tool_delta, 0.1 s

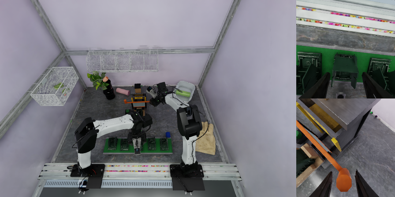R 20 769 600, -47 78 42, 67 1 74, 42. L -82 806 275, 0 97 -25, -99 -2 -11, 68. Camera 884, -1 77 63, 100 2 0

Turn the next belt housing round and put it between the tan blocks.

R500500500500500500501 L497496505501500500501
